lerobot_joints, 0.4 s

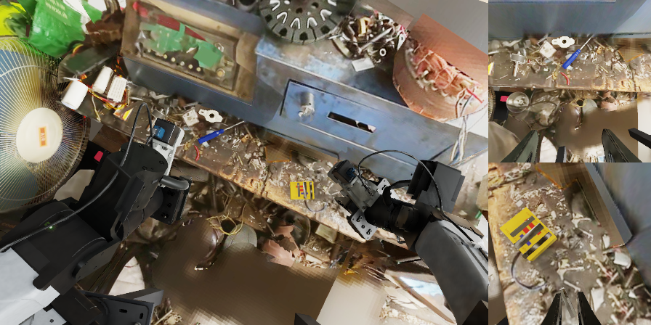R joints -13 95 39 -20 -33 -67, 298 -206 16, 33 49 -81, 84 -54 2, 17. L joints -29 62 42 -36 -9 -13, 259 118 138, 57 -13 -81, -23 -97 0, 63. Camera 135 -30 708, 28 5 -96, 16 -99 0
{"right_j1.pos": -13.4, "right_j2.pos": 94.7, "right_j3.pos": 39.4, "right_j4.pos": -20.3, "right_j5.pos": -33.4, "right_j6.pos": -66.7, "right_grip.pos": 19, "left_j1.pos": -29.0, "left_j2.pos": 61.6, "left_j3.pos": 42.2, "left_j4.pos": -36.0, "left_j5.pos": -9.3, "left_j6.pos": -13.1, "left_grip.pos": 68}

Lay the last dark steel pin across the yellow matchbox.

{"right_j1.pos": -13.0, "right_j2.pos": 95.1, "right_j3.pos": 39.1, "right_j4.pos": -20.2, "right_j5.pos": -32.5, "right_j6.pos": -66.5, "right_grip.pos": 19, "left_j1.pos": -29.0, "left_j2.pos": 61.6, "left_j3.pos": 42.2, "left_j4.pos": -36.0, "left_j5.pos": -9.3, "left_j6.pos": -13.1, "left_grip.pos": 69}
